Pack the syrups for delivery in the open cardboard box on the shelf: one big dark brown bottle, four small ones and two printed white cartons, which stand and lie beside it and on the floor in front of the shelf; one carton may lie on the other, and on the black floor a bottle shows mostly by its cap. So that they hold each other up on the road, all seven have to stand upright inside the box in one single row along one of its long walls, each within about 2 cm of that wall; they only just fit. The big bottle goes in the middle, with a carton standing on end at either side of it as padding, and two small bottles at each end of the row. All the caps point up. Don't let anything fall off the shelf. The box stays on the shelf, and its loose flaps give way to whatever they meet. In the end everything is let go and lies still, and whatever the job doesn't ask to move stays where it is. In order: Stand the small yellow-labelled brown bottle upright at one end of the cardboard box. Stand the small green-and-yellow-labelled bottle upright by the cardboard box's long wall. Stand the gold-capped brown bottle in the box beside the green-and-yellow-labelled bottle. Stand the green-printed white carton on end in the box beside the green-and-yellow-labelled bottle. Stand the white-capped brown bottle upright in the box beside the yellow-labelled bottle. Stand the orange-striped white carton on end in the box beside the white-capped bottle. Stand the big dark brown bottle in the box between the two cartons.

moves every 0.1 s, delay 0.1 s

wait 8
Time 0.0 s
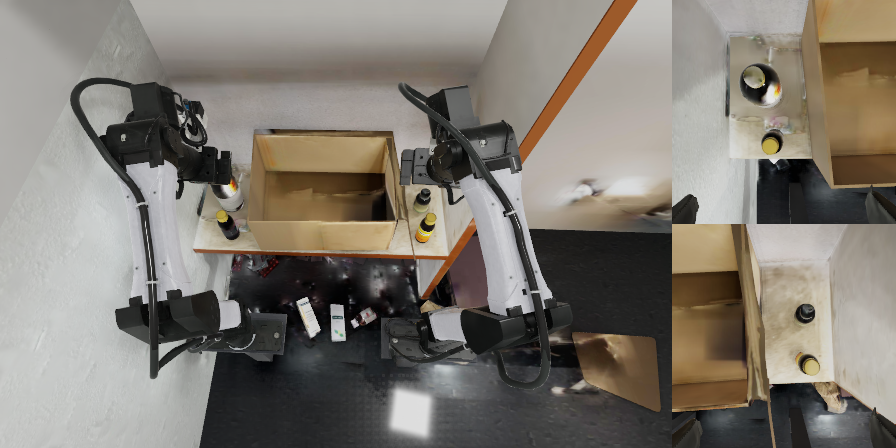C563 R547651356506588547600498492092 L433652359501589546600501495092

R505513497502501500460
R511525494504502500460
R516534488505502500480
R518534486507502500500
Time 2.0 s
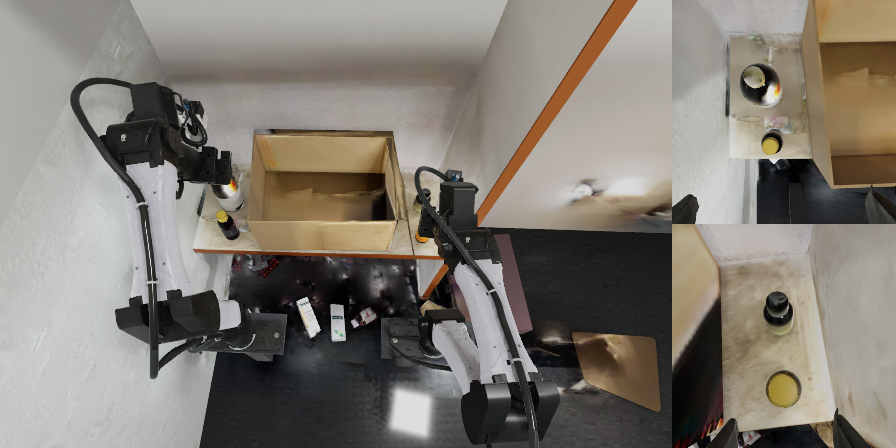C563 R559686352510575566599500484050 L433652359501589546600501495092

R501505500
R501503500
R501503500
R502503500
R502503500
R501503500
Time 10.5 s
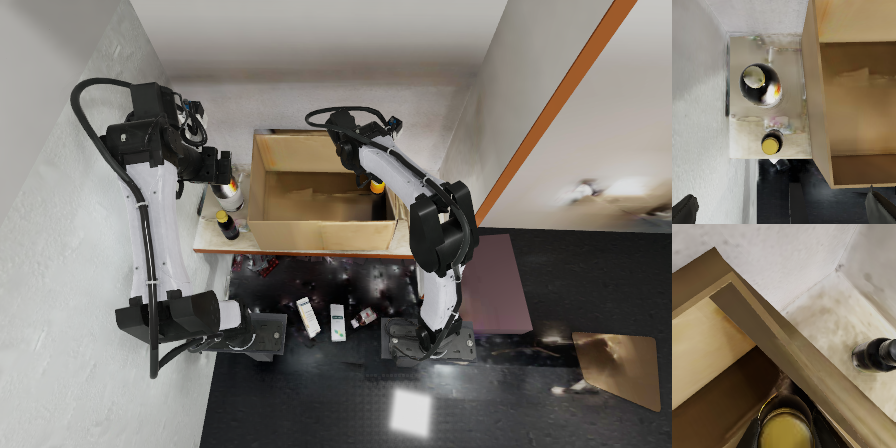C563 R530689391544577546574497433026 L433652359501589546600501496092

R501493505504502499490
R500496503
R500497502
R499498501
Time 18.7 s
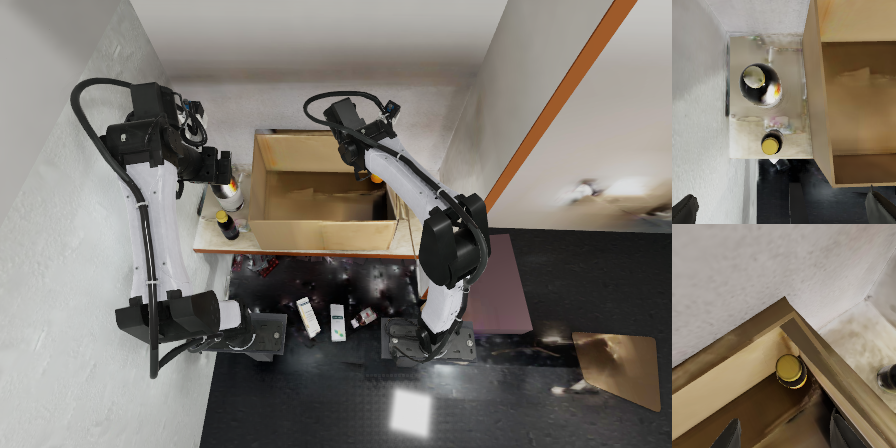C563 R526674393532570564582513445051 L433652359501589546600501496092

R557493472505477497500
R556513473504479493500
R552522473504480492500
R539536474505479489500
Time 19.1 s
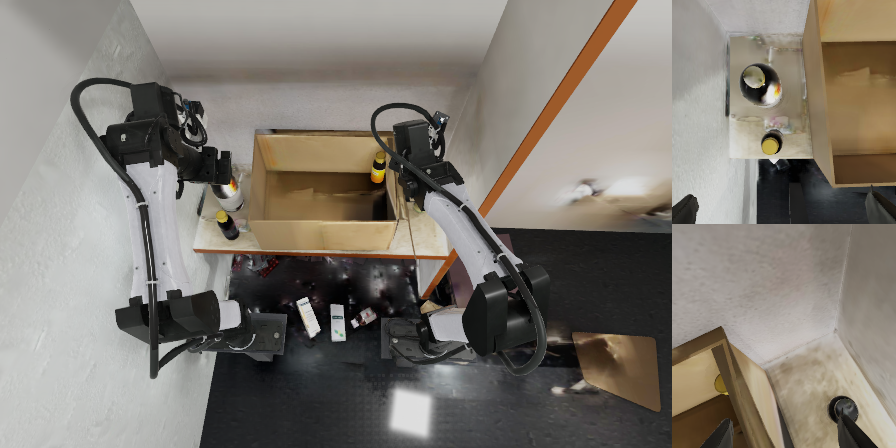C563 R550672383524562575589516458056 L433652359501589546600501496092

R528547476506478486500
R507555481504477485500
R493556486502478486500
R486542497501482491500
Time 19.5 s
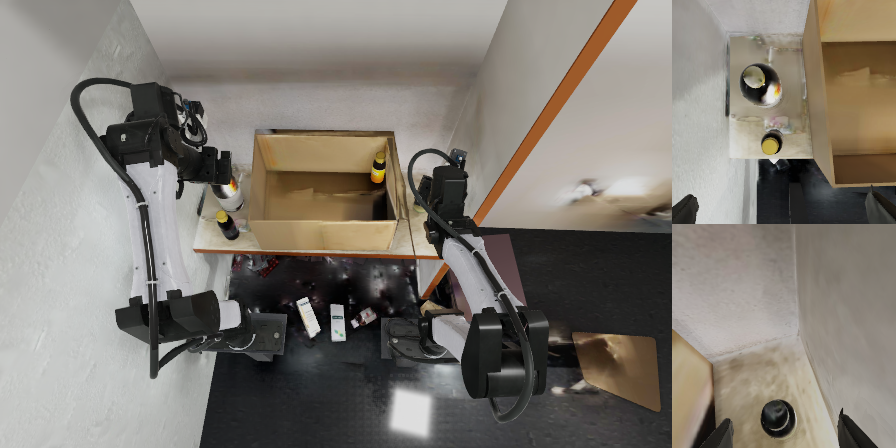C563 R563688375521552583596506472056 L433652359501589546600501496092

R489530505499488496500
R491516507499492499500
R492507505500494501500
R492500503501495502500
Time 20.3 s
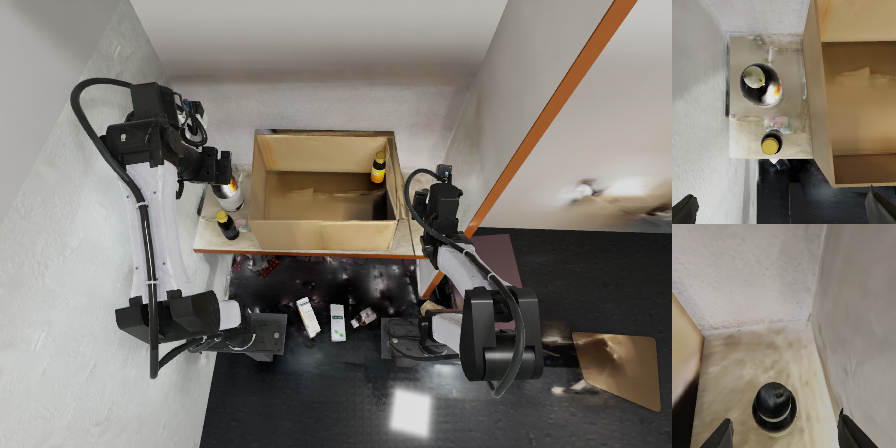C563 R562699375516551584598498482056 L433652359501589546600501496092

R493498502501497502500
R493498502501497502500
R493498502501497502500
R493498502501497502500
R492498502501496503500
R492498502501496503500
R493498502501497502500
R494498502501498502500
R495498502501498502500
R495498502
R495498502501498502500
R495498502501497502500
R495498502501497502500
R495498502
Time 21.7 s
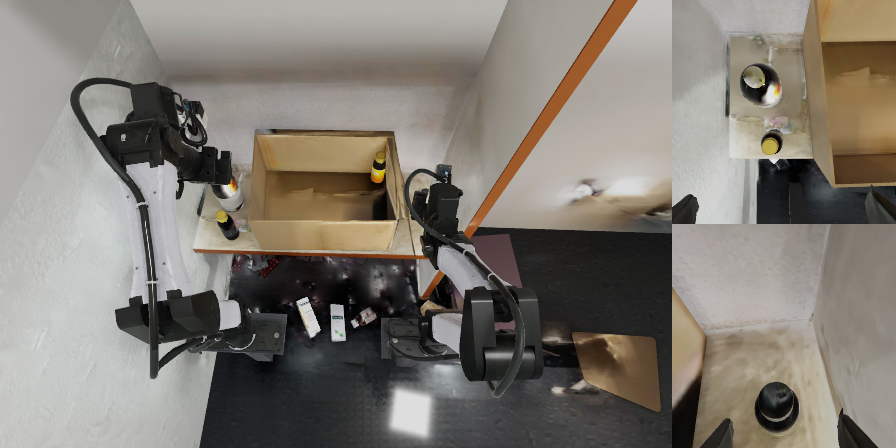C563 R561699375515551584598499483056 L433652359501589546600501496092

R495498502
R495498502
R496498502
R497498502
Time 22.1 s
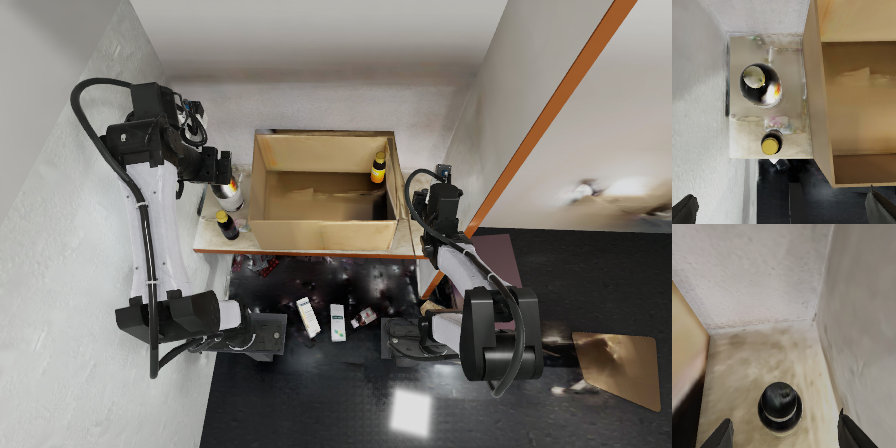C563 R561699375514551585599499484056 L433652359501589546600501496092

R497498502
R497498502
R497498502
R497498502
R498498501
R498498501
R498498501
R498498501
R498498501
R499498501
R499498501
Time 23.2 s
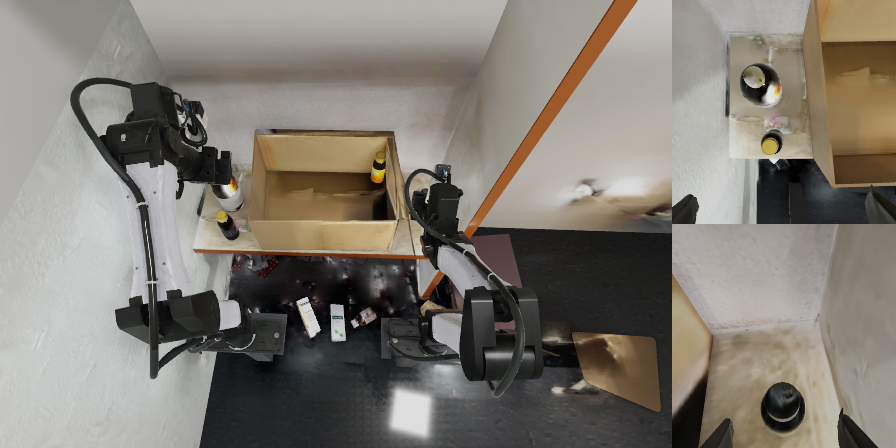C563 R560699375513551585599500485056 L433652359501589546600501496092

R499498501
R500498501
R500498501
R500506506
R501512510
R501516507
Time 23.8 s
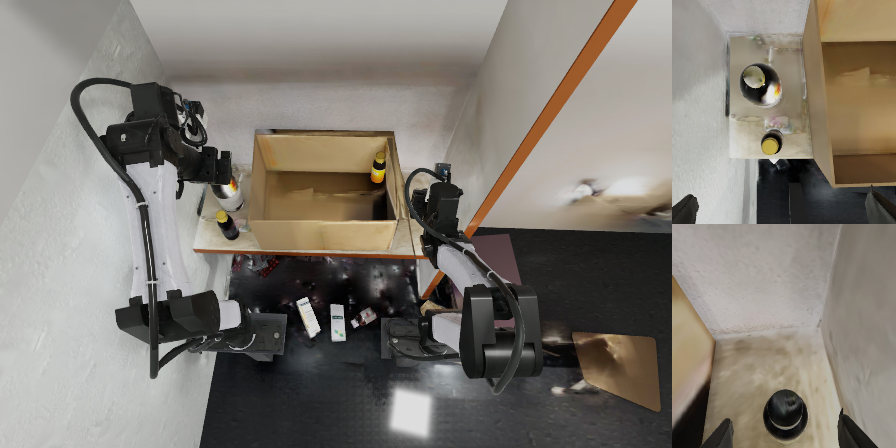C563 R560698377513549586599501485056 L433652359501589546600501496092

R501518504
R501515505
R501515505
R501515503
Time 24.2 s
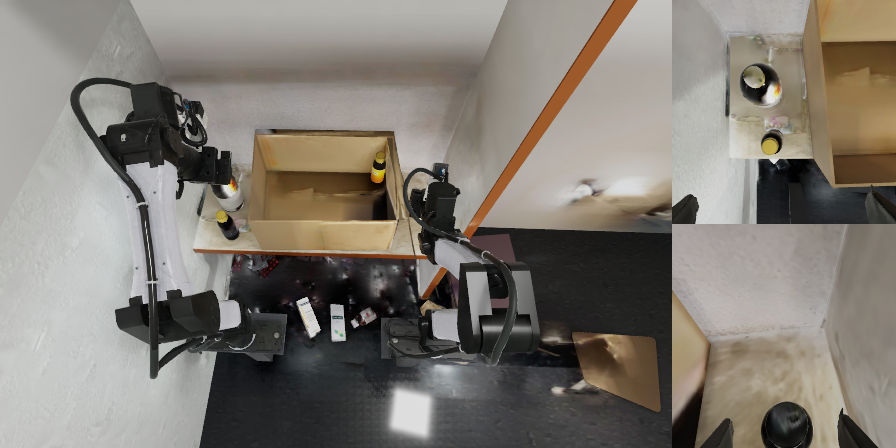C563 R560702380513549586599501485056 L433652359501589546600501496092

R501510501
R501510501
R501509502
R501511502
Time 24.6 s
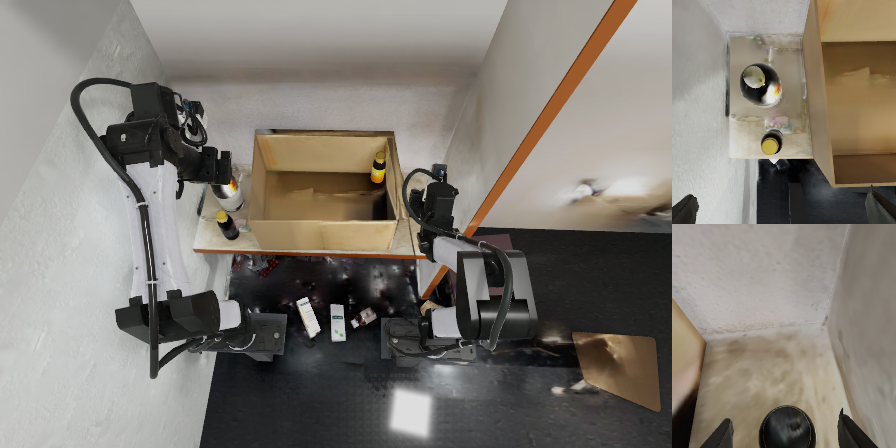C563 R560705381513550586599501485056 L433652359501589546600501496092

R501511502
R501509501
R501507499
R501504499
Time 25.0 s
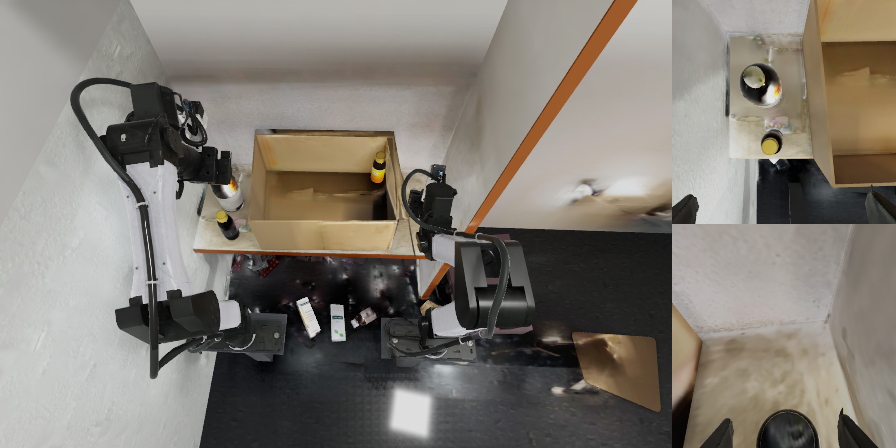C563 R560708382512550586599501485056 L433652359501589546600501496092

R501504498
R501503499
R501504498
R501503499
R501503499
R501503499
R501503499
R501503499
R500503499
R500503499
R500502499
hold
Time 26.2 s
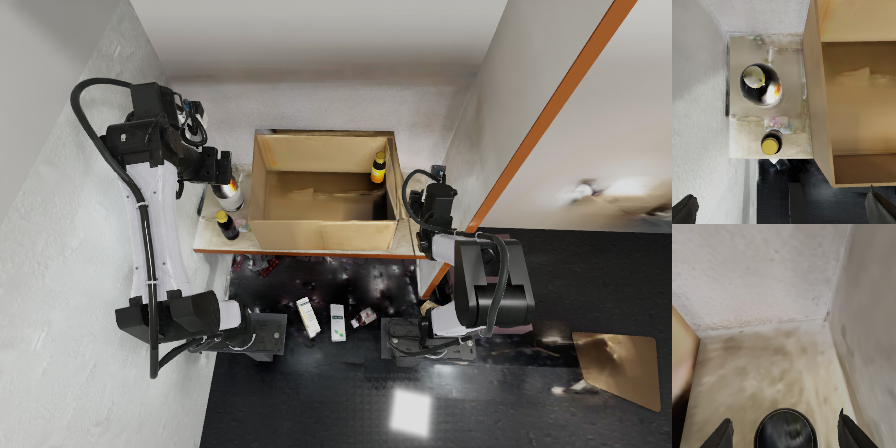C563 R561708382513551585599501485056 L433652359501589546600501496092

hold
hold
R500501499500501499460
R500501499500500500460
R500500500500500500466
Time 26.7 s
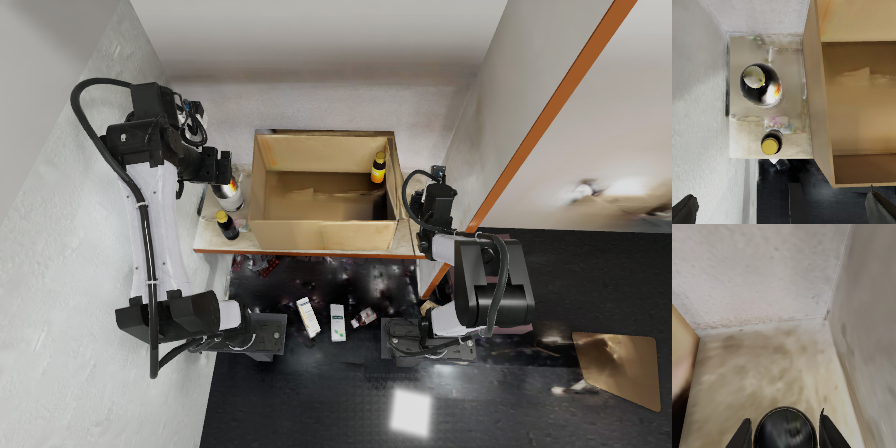C563 R561708382513551585599501485031 L433652359501589546600501496092

R500500500500500500475
R500500500500501500475
R500500500500501500475
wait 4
R500487506
R500474512
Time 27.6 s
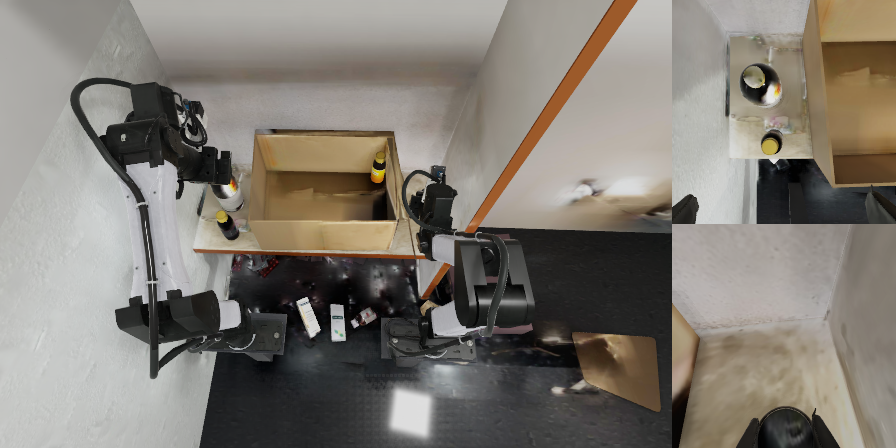C563 R561708382513551585599501485026 L433652359501589546600501496092

R500457518502499499490
R501441523507498498490
R498418528514495496490
R496402530518492494490
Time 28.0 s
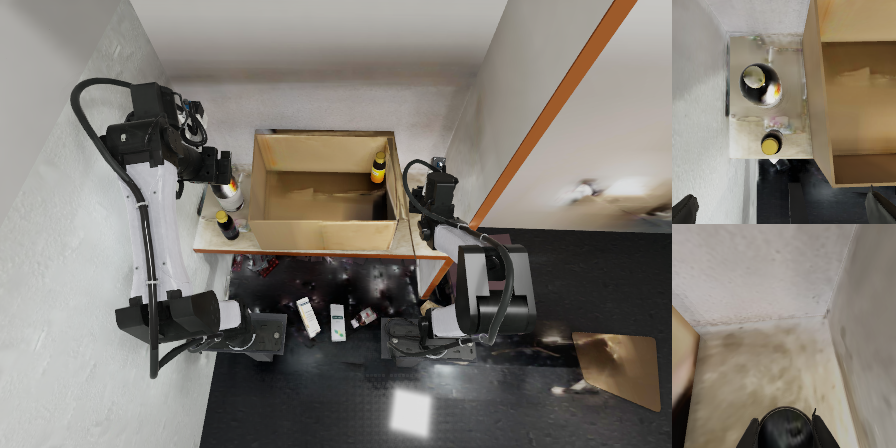C563 R561703384513557581599498486026 L433652359501589546600501496092

R490396525519490494490
R484397520519489493490
R472401514518487494490
R462404510517486494490
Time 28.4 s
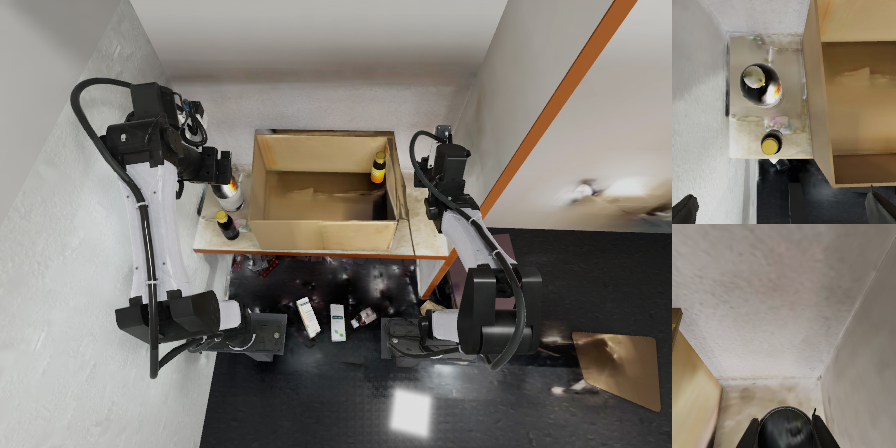C563 R559679391510547588600494493026 L433652359501589546600501496092

R443418506515483497490
R433430503512482499490
R427454499506482501490
R426472499502484502490
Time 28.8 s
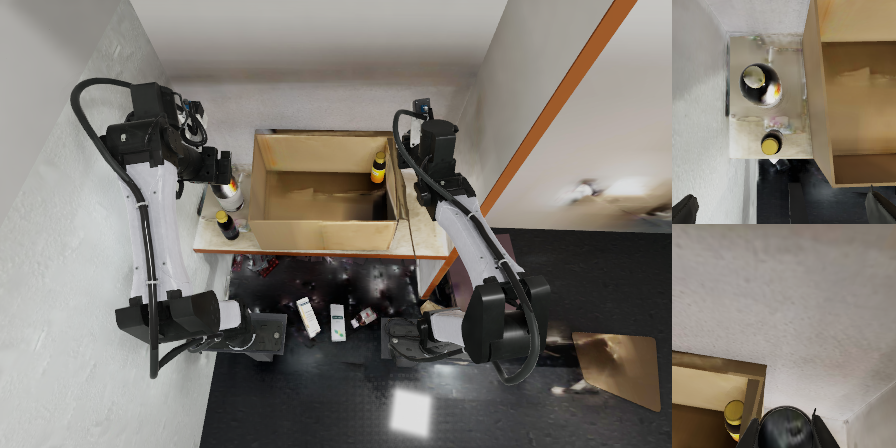C563 R541661393494539592599490511026 L433652359501589546600501496092

R426493499498485502490
R428505498496487502490
R431508495496490503490
R432507494496491503490
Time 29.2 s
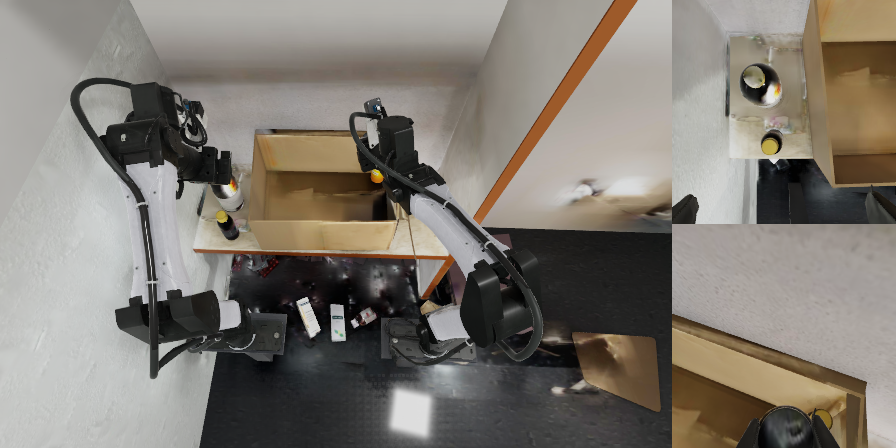C563 R516666392476546585595491531026 L433652359501589546600501496092

R433507493497493504490
R434508494498494504490
R434510494499495505490
R434511496500496506490
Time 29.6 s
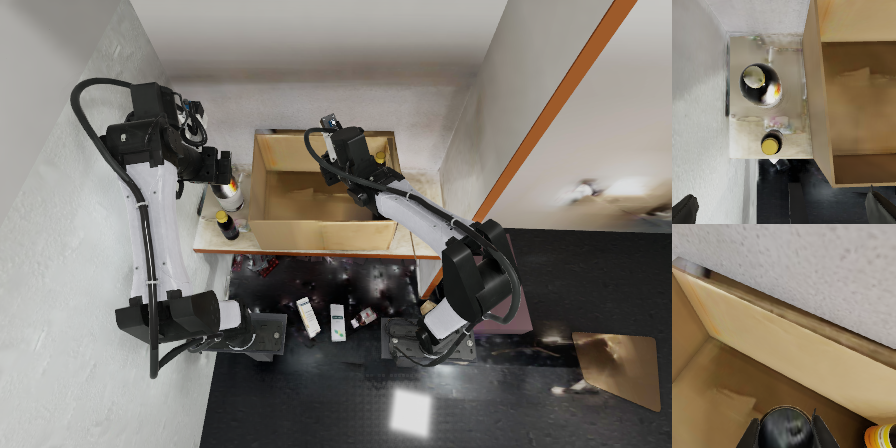C563 R494678389467554577590493543026 L433652359501589546600501496092

R436513498501498507490
R437516500502500508490
R449517508503503507490
R460516515503505507490
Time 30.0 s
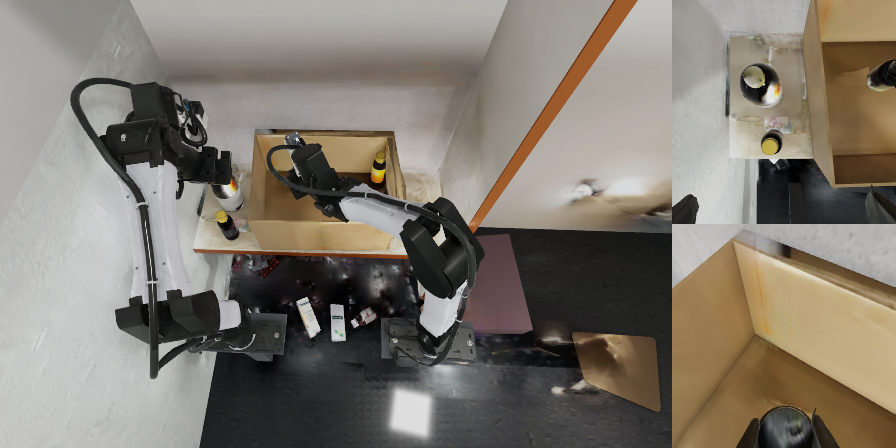C563 R473690387461556573587497549026 L433652359501589546600501496092

R477507522503505506490
R487498524504504505490
R491486519505503505490
R492479514505502506490
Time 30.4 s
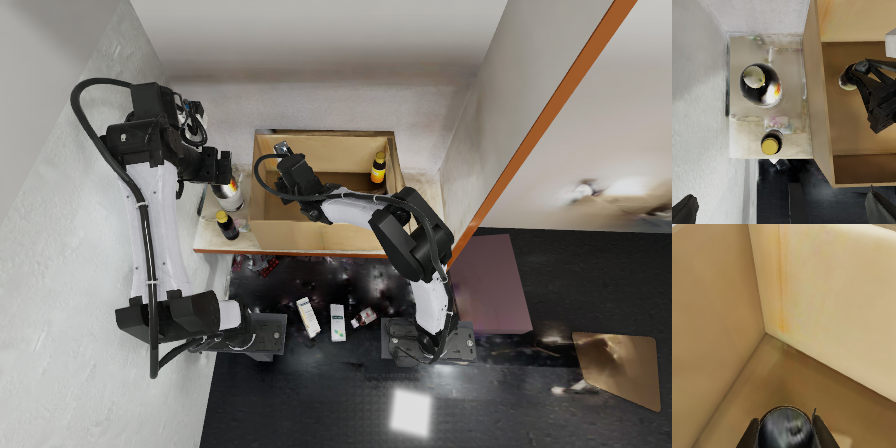C563 R466701391462556573588498548026 L433652359501589546600501496092

R494477512505502505490
R495477511504502505490
R495478511504502505490
R495478511504502505490
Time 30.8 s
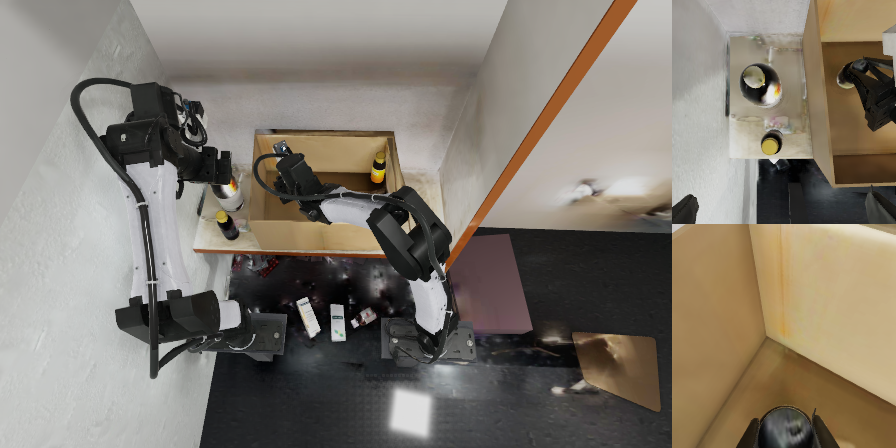C563 R466701391461555574588498548026 L433652359501589546600501496092

R495478510504502505490
R495478510504502505490
R496478511504502505490
R496478511504502505490
R495478510504502505490
R495478510504502505490
R495478510504502505490
R495478510504502505490
R500500500500500500490
R500500500
R501503499
R501502499
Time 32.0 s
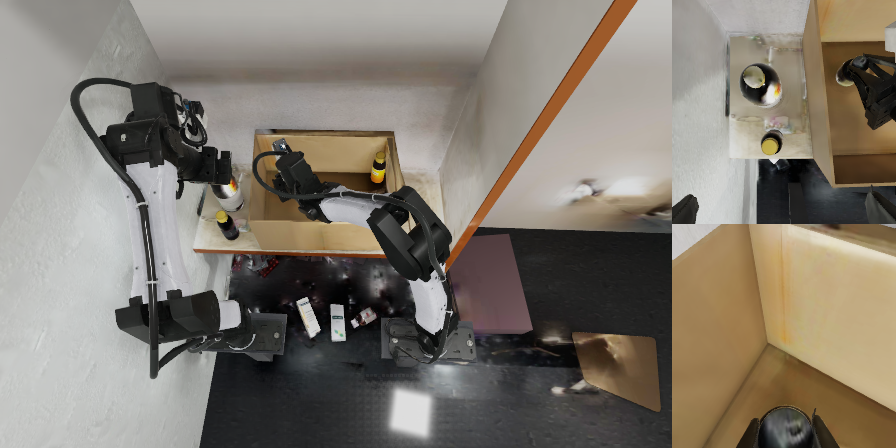C563 R465699392461554574588499548026 L433652359501589546600501496092

hold
hold
R500500500
hold
hold
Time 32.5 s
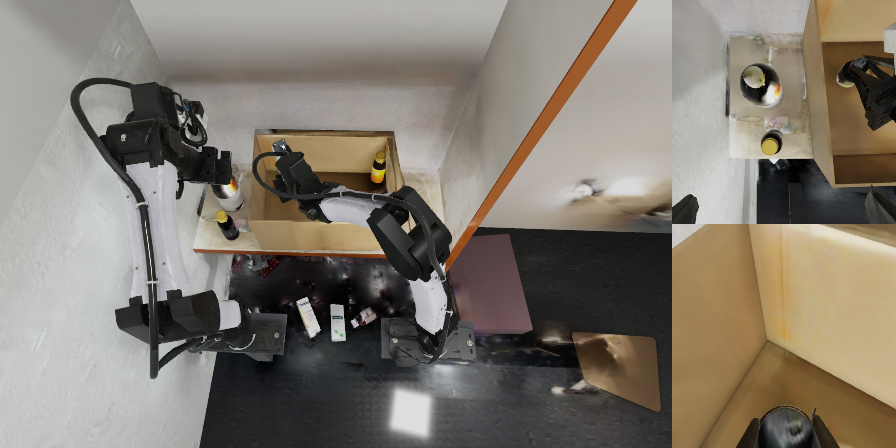C563 R465700392461555574588498548026 L433652359501589546600501496092

hold
R499498501
R499498501
R499498501
R499498501
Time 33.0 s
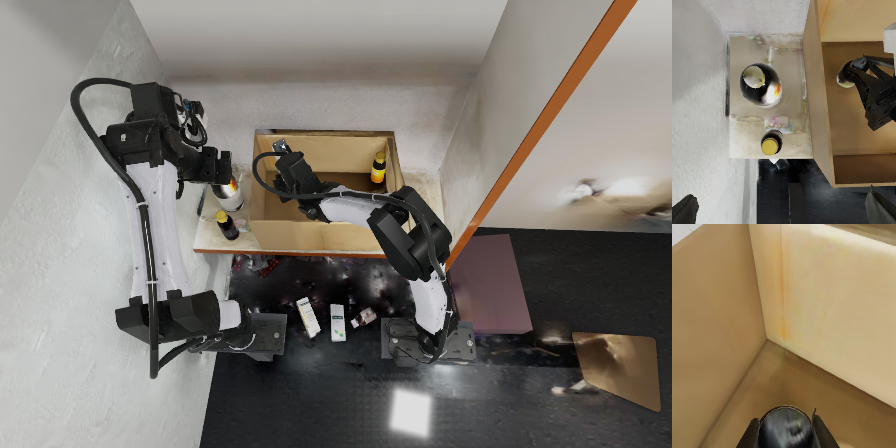C563 R465700392461556574588498548026 L433652359501589546600501496092

hold
hold
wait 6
R499501510501501502490
R499502520502501503490
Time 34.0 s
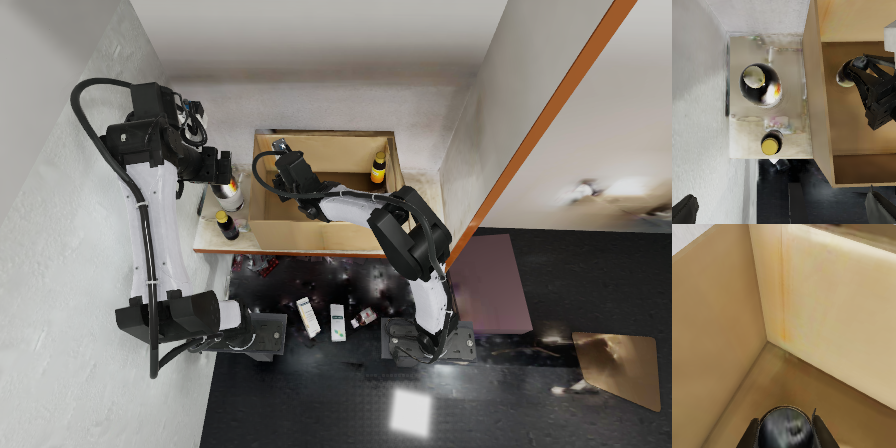C563 R465699392461555574588498548026 L433652359501589546600501496092

R499504528503502503490
R500505529502501503490
R498503519
R497504515
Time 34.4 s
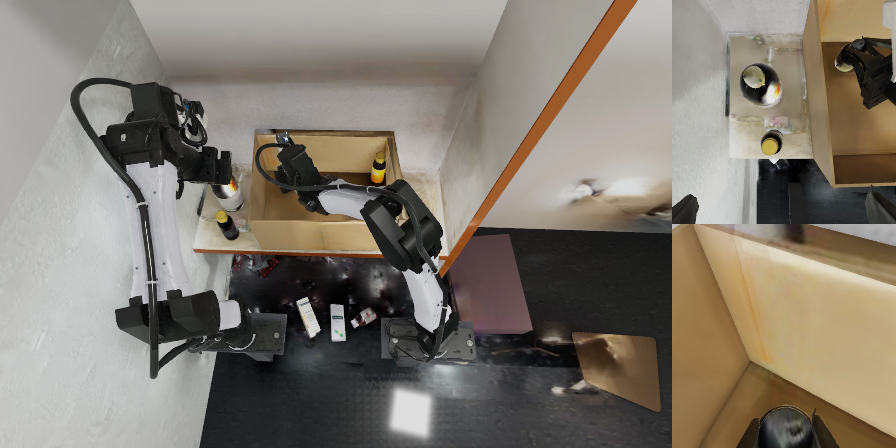C563 R466702401463553576590500544026 L433652359501589546600501496092

R495505512502498501490
R496507512502498501490
R498508510
R498507507
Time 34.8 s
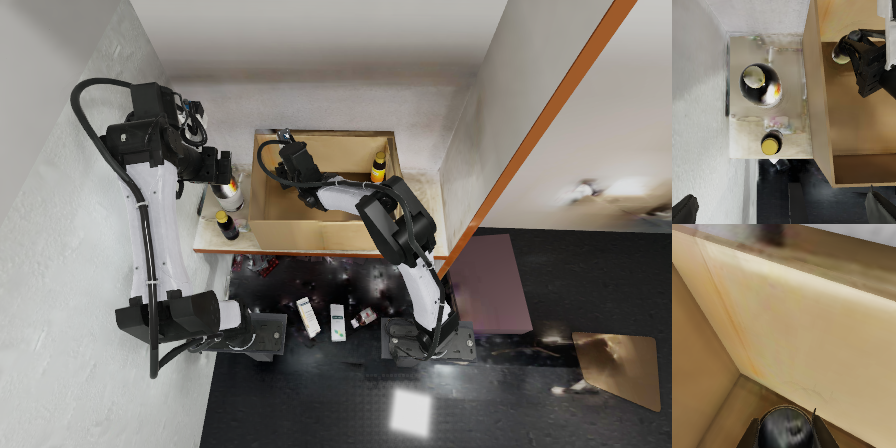C563 R466704405463552577590500543026 L433652359501589546600501496092

R498505505
R497505503
R497506503
R498507503
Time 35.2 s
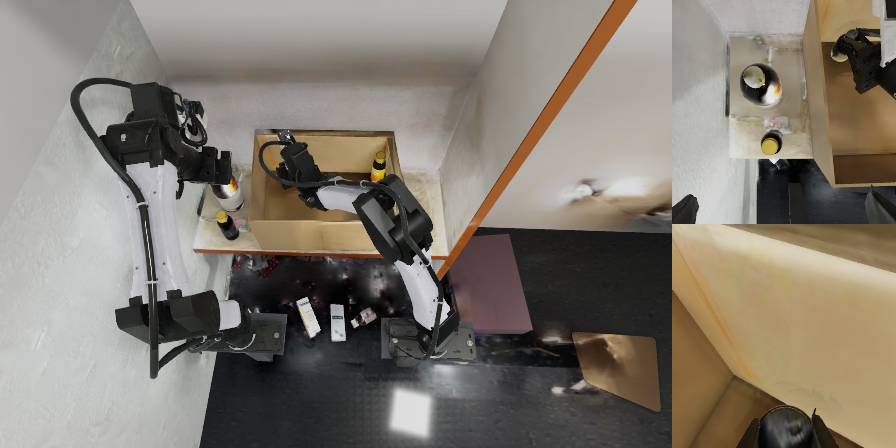C563 R466707407463552577590500543026 L433652359501589546600501496092

R499505502
R499502501
R499502500
R499502500
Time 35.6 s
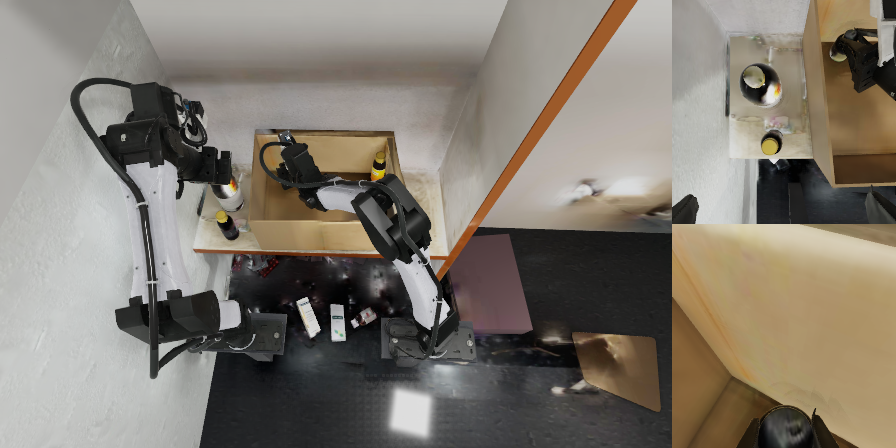C563 R465708407463551577590500543026 L433652359501589546600501496092

R499502500
R499502500
R500502499
R500502499
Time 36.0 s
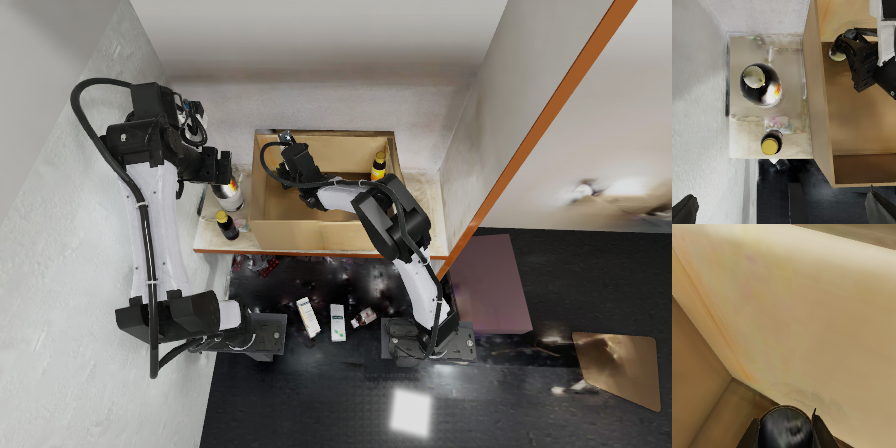C563 R465708407462551577590500544026 L433652359501589546600501496092

R500502499
R500502499
R500502499
R500502499
R500502499
R500502499
R500502499
R501502499
R501502499
R501502499
R501502499
R501502499
R501502499
R501502499
R501502499
R501502499
R501502499
R501502499
R501502499
R501502499
R501502499
R501502499
R501502499
R501499500
R501496500
R500496500500500500516
R500496500500500500516
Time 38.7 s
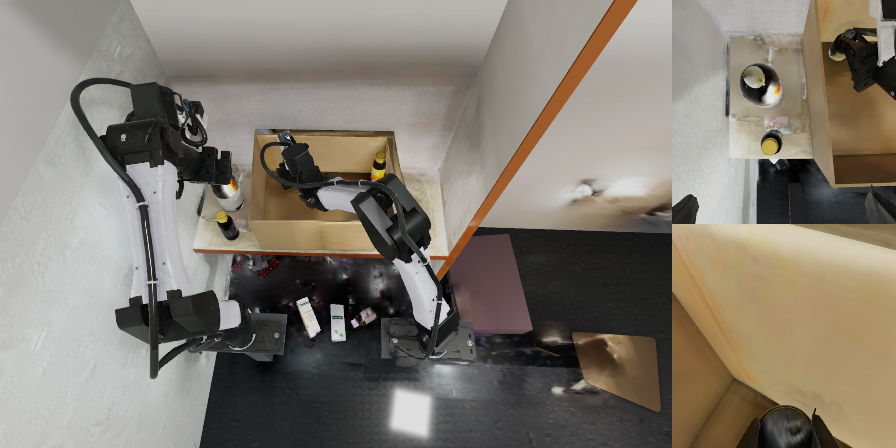C563 R465708408461550577589500545026 L433652359501589546600501496092

R501496500500500500513
R501496500
R501496500
R501496500
R500492499 L497513496503496500464
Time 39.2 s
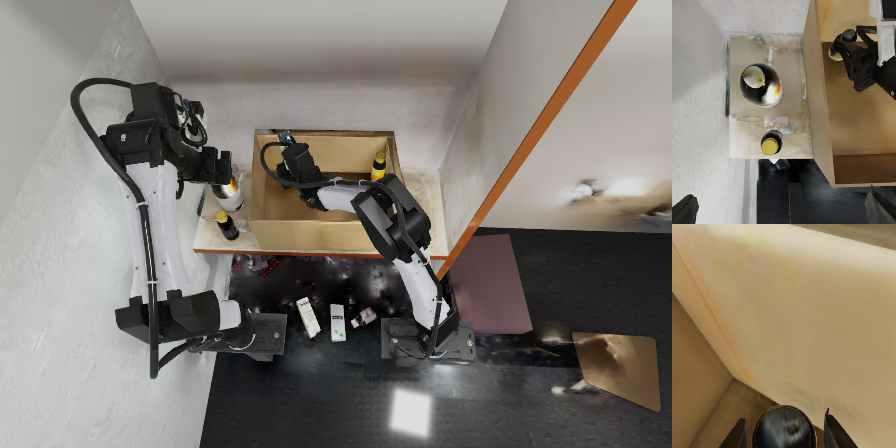C563 R465708408461550577589500545040 L433652359501589546600501496092

R500487499 L494527492505493501464
R504475493501500501507 L491544484508488501484
R507461487502500502507 L487552480510484501500
R509449481503500503500 L487559478512483501500
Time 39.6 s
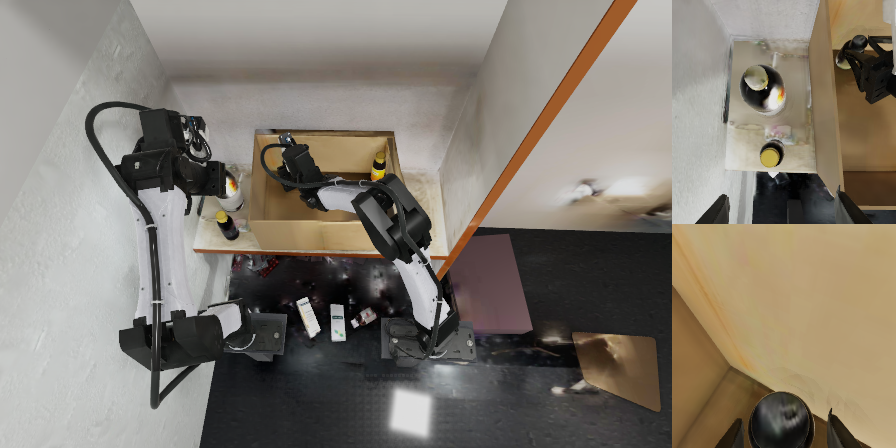C563 R467709406463554575589499545045 L432662358498584555600502501056

R509443479504500504500 L487561481513483501500
R519446476500500501500 L490556487510486500500
R530452472495500498500 L492549493507488499500
R541453470492500497500 L494537499503492499500
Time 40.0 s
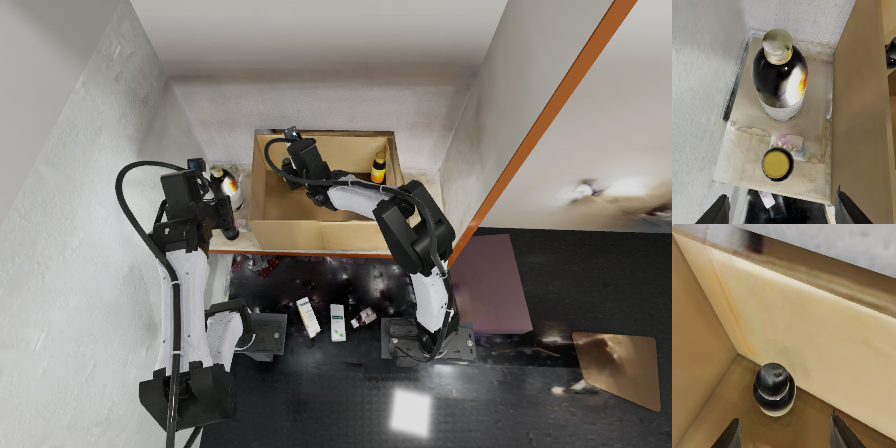C563 R473697398464557574589498545047 L429680355489573568599501515056

R549451471492501498500 L495530501500495499500
R556453472492502499500 L496516501500497500500
R557457471493502499500 L497510499
R556462469493503499500 L498505498
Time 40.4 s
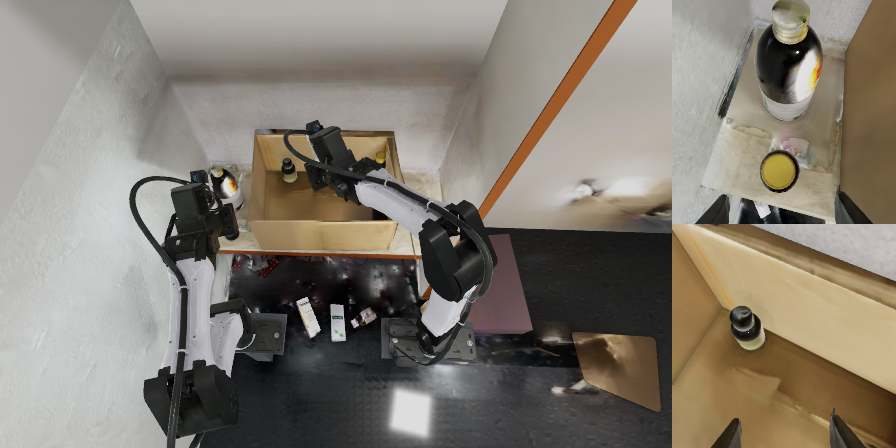C563 R491685387470570565590499543047 L428688355487571569598499520056

R555466468493503499500 L498504499
R555467468494505499500 L498505499
R556468468495506500500 L498504498
R556468467496507500500 L497504498
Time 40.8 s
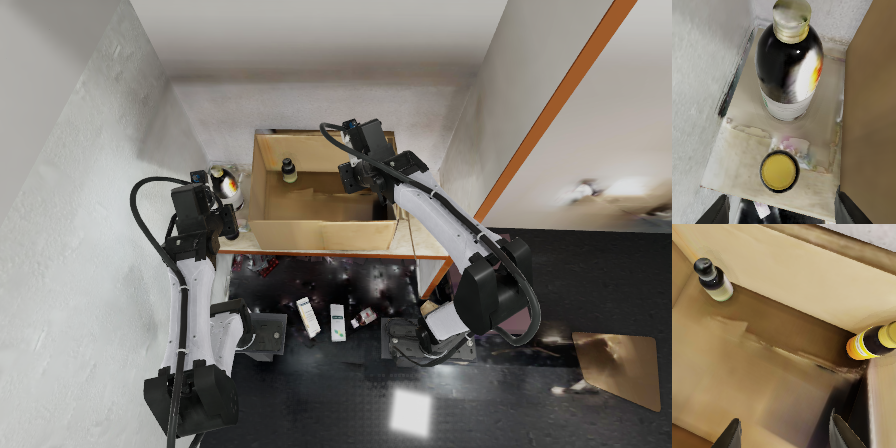C563 R512676374478579558593500536047 L428688355487571569598499520056

R555468467497508501500 L498505498
R554468466499509501500 L498505498
R553466466501510501500 L498505498
R552465464502511500500 L498504499
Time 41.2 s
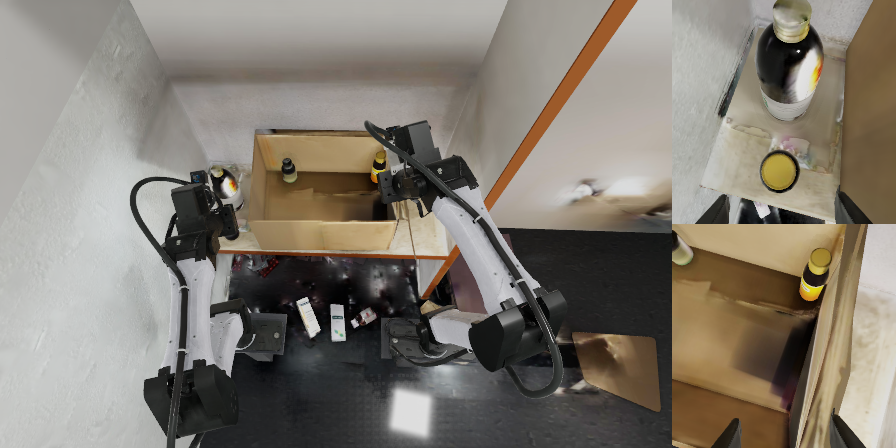C563 R531670363485584553597501526047 L428688355487571569598499520056

R552464463503512499500 L498504499
R531469479505507500500 L498504498
R512477493506502500500 L498504498
R500486501504499500500 L498504499
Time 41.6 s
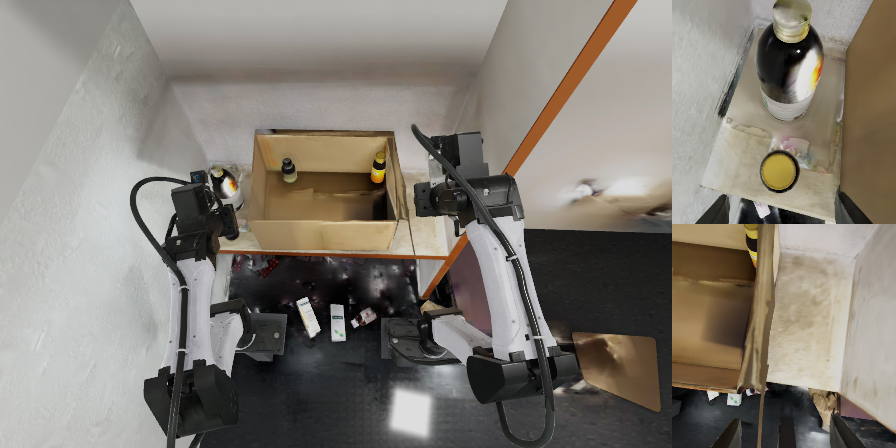C563 R548662349495585553599500510047 L428688355487571569598499520056

R499491501 L498504499
R499491501 L498504498
R499490501 L498504498
R499491501 L498504499
R499490501 L498504499
R499490501 L498504498
R499490501 L498504498
R499490501 L498504499
R499490501 L498504499
R499492501 L498504498
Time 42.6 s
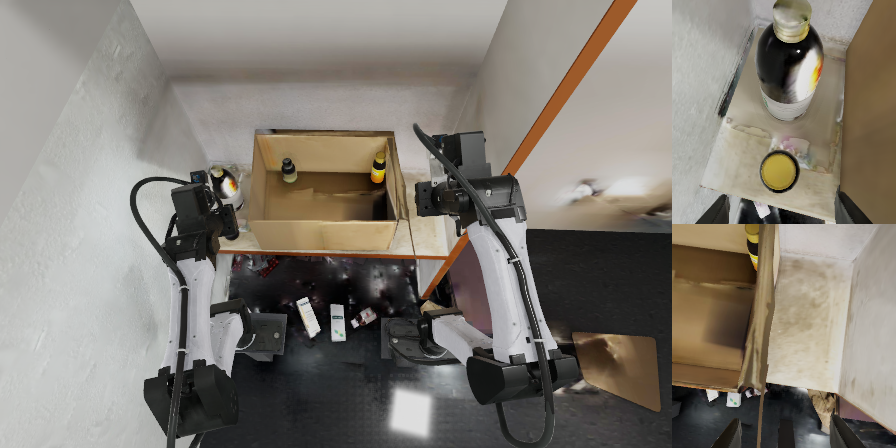C563 R548661349495584554599500511047 L428688355487571569598499520056

R499495501 L498504498
R500498500 L498504499
L498504499
L498504498
L497512503
L496519506
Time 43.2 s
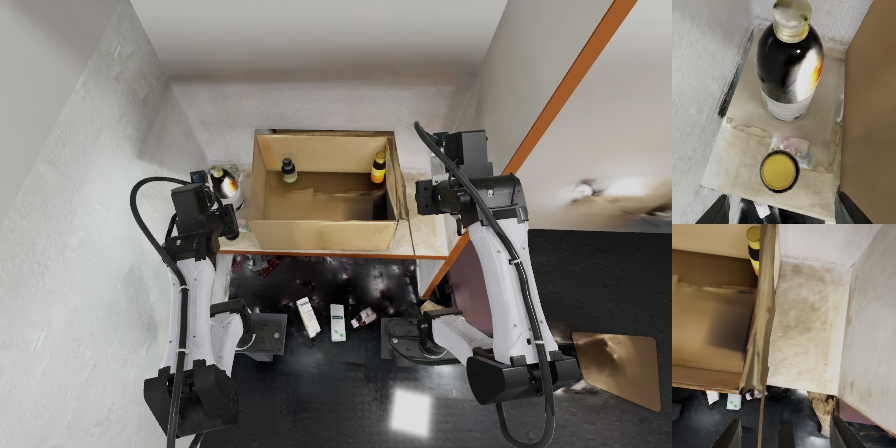C563 R548660349494584555599500511047 L428688356487571569598499520056

L497519504
L498520502497499500500
L497517503
L497517503
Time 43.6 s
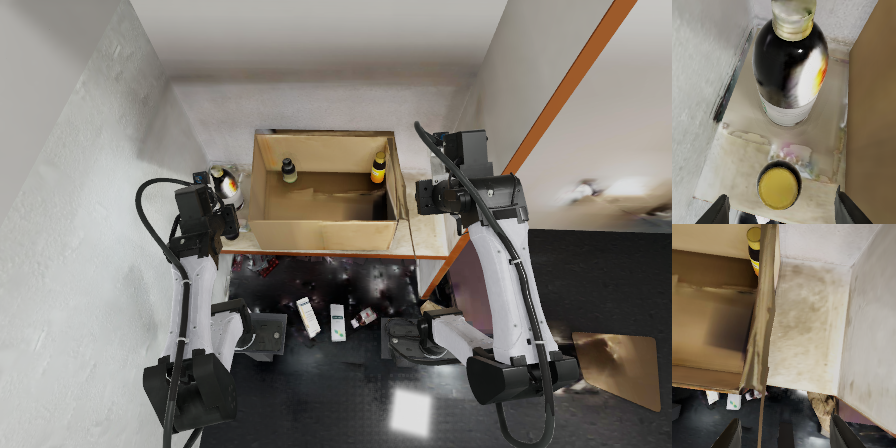C563 R548660349494584555599500511047 L428693358487570570598499520056

L498517501
L498513499
L498512499
L498511501
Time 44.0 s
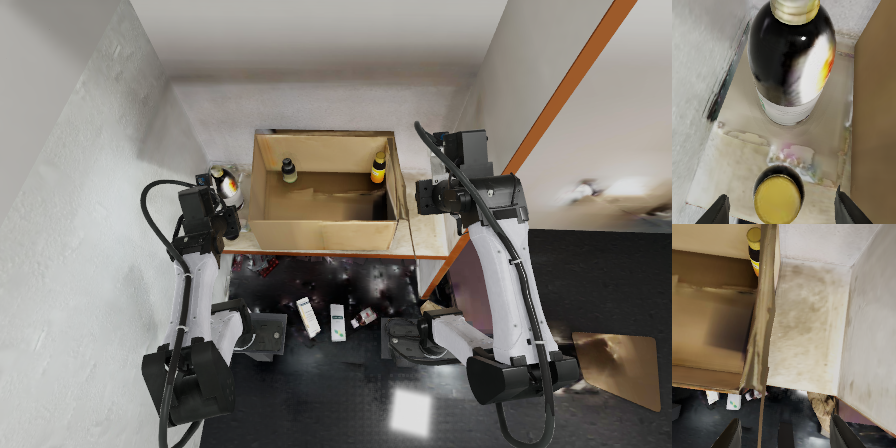C563 R548660349494584555599499511047 L427697359487571569598499520056

L498513501
L498515500
L498511499
L499508498
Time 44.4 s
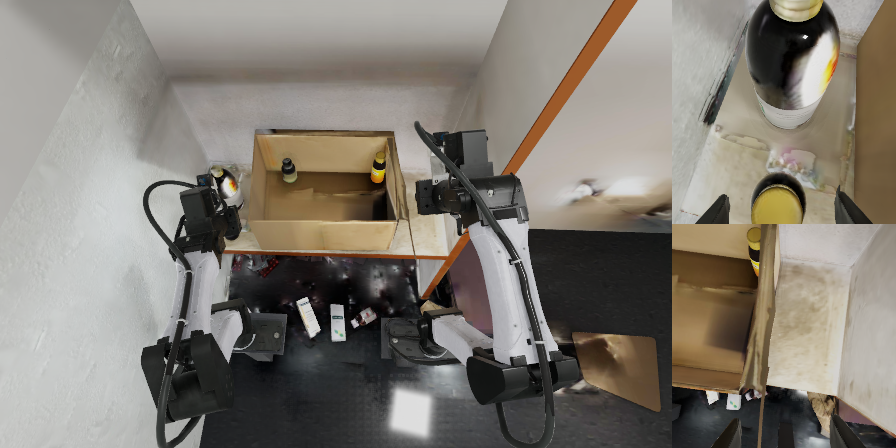C563 R548660349494584555599499511047 L427699360487571569598499520056

L499506498
L498505498
L498505498
L498506498
L499505498
L499506498
L498505498
L498505498
L499505498
L499505498
L498505498
L498505498
L498505499
L497505500
L497505500
L498504499
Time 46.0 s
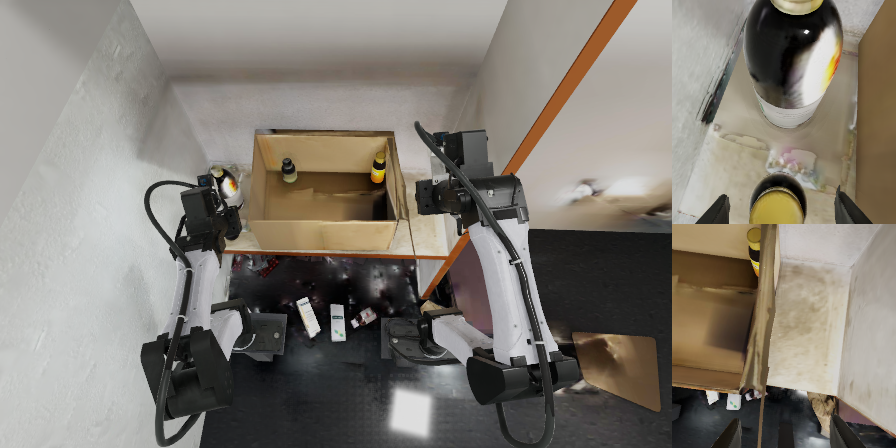C563 R548659349494583555599499511047 L427700361487571569598499520056

L498503499
L498503498
L498503498
L498503499
L498503499
L498503498
L498503498
L498503499
L498503499
L498503498
L498503498
L498503499499498500460
L498503499499498500460
